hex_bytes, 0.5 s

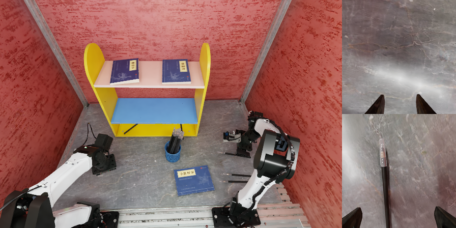R 361 792 457, -18 98 12, 20 -8 98, 93. L -315 779 333, -9 97 22, 93 1 36, 41. Camera 855, 0 75 66, 100 0 0

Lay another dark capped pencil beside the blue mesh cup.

7FE7FE8007FE80680A0008008008008008008008C4
